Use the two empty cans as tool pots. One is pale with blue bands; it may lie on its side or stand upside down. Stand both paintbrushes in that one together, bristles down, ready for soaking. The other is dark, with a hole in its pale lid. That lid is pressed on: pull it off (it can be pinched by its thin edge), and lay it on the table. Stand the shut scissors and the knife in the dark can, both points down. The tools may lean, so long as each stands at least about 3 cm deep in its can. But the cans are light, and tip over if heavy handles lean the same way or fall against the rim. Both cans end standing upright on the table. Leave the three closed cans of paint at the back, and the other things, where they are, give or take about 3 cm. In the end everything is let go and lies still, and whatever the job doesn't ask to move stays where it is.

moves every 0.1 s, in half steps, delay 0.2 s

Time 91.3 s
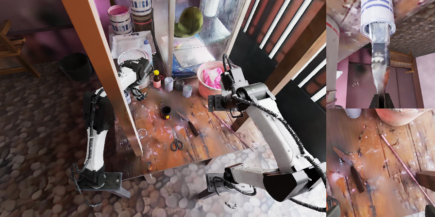C556 R562646352502588548600498498093 L441667399441569542440497420006

L502460500509500494500
L502460500509500494500
L502460500509500494500
L502464498509500494500
L500476498506500497500
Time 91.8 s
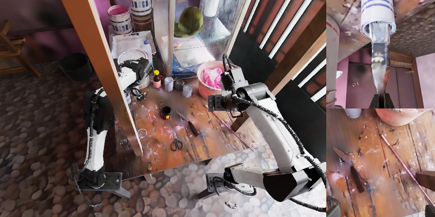C556 R562646352502588548600498498093 L441664400442569543440500420006

L500492498
L502506500
L502510498
L500510498
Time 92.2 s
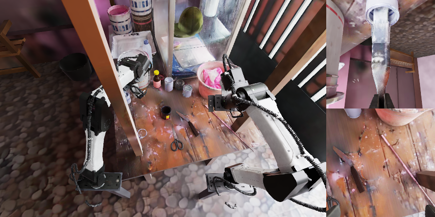C556 R562646352502588548600498498093 L441660399443568545440503420006

L500510498
L500510498
L500510498
L500510498
L500510498
L500508498
L500508498
L500508498
L500508500
L500508498
L500508498
L500508500
L498510500
L498512500
L494516503
L493518507
L493514509
L494512513
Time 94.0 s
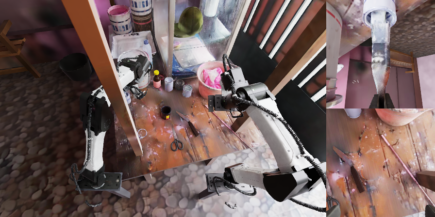C556 R562646352502588548600498498093 L441662398442569544440500420006

L496506515
L498504514
L500500514
L500500514
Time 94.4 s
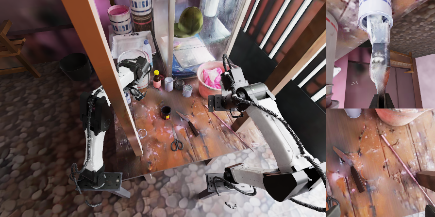C556 R562646352502588548600498498093 L440664398442569543440499420006

L500500514
L500500514
L500500512
L501500508
L501502504
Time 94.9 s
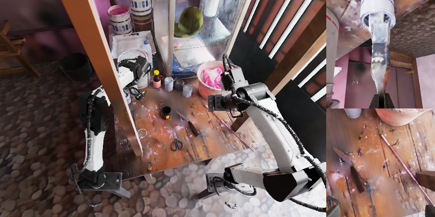C556 R562646352502588548600498498093 L440664399442569544440501420006

hold
hold
hold
hold
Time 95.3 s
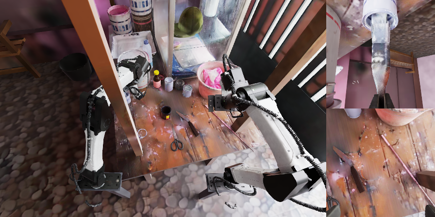C556 R562646352502588548600498498093 L440664400443569544440501420006

L498498502
L496498503
L497496505
L495496507
L499496506
L501494506
L501494506
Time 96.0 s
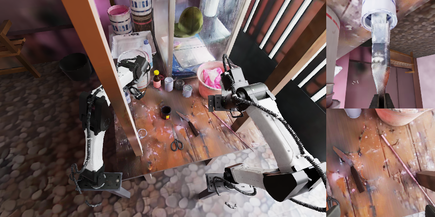C556 R562646352502588548600498498093 L439664400442569544440501420006

L503492506
L503490506
L501492506
L500494502
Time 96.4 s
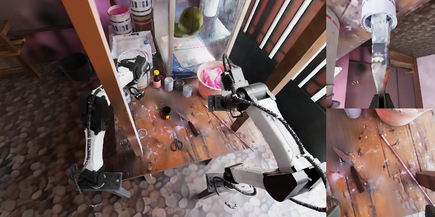C556 R562646352502588548600498498093 L439664401443569544440501420006

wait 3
L500504498
L502506498
L503512495
L503518495
L503518495
L503524493
L505524495
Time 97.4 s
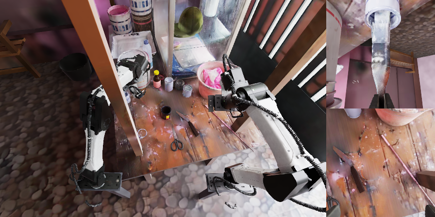C556 R562646352502588548600498498093 L439664401442569544440501420006

L506524497
L506522499
L506522499
L506524497
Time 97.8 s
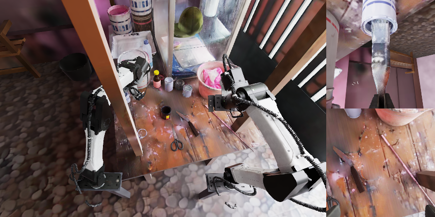C556 R562646352502588548600498498093 L439667401442569544440500420006

L506522497
L508524497
L508518499
L508520499
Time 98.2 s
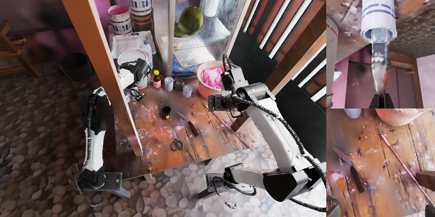C556 R562646352502588548600498498093 L439669401442569543440499420006

L508522497
L508522497
L508522497
L508522497
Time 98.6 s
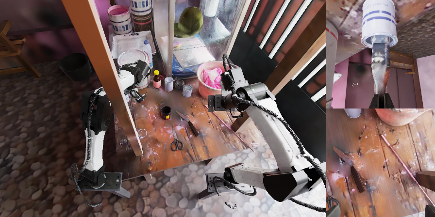C556 R562646352502588548600498498093 L439672401442569543440499420006

L506522497
L506520497
L508520497
L508520497
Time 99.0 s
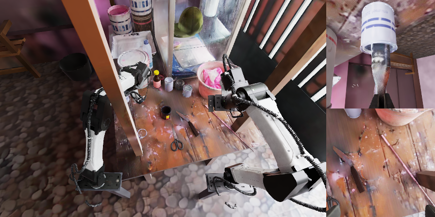C556 R562646352502588548600498498093 L439674401442569543440500420006

L507520495
L505520495
L505516495
L505512495
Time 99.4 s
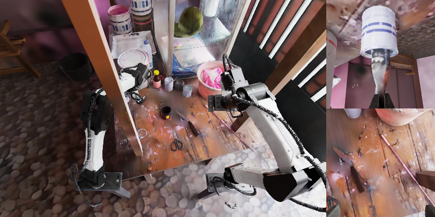C556 R562646352502588548600498498093 L439676400442569543440500420006

L505510495
L505510495
L505510495
L505510495
L503510493
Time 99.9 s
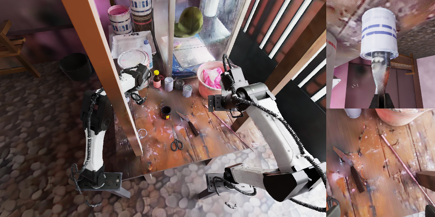C556 R562646352502588548600498498093 L439677401442568544440500420006

L500500500500500500500
hold
hold
hold
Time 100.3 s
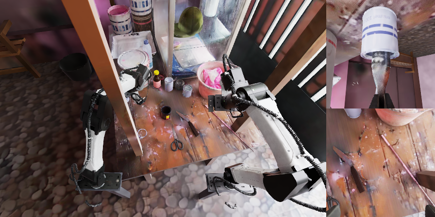C556 R562646352502588548600498498093 L439677401441567545440501420006

L504500499500500500523
L502500500500500500523
L502500502500500500514
hold
hold
